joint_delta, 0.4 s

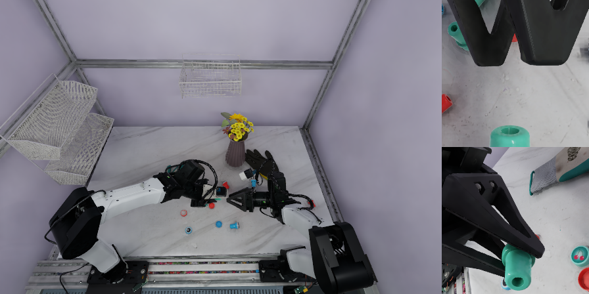R joints 10 72 22 12 -66 10, 221 -104 135, 15 96 -25, 67 -29 -68, 40. L joints -47 94 61 -22 20 48, 234 -36 113, 12 -63 -76, -96 11 -25, 25. Camera -128 -52 866, 64 -1 -77, -1 -100 1

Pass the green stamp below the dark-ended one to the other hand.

R597572503646591597501 L500500500500500500475
